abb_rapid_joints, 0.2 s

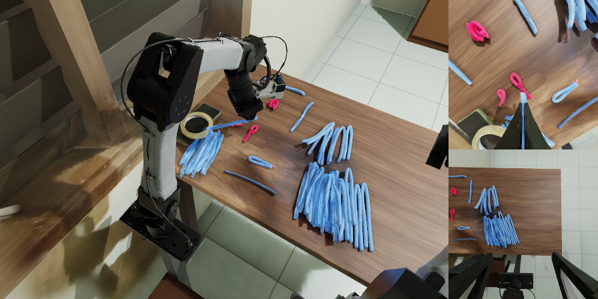R joints -12 76 97 -84 -7 -12, 270 -261 308, 48 2 -88, 2 -100 -1, 92. L joints 0 104 77 -51 11 36, 378 190 82, 20 -18 -96, -61 -79 3, 5. Camera -191 -83 734, 52 33 -79, 54 -84 0
T_ROB_R: MoveAbsJ [-12.4,75.6,97.3,-83.9,-6.9,-12.1], vmax, fine, tool0;
T_ROB_R: g_MoveTo 92.2;
T_ROB_L: MoveAbsJ [0.0,104.2,77.1,-51.3,10.6,36.1], vmax, fine, tool0;
T_ROB_L: g_MoveTo 4.6;

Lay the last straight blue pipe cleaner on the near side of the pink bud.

T_ROB_L: MoveAbsJ [-2.5,110.7,88.4,-56.1,14.8,48.8], vmax, fine, tool0;
T_ROB_L: g_MoveTo 0.0;
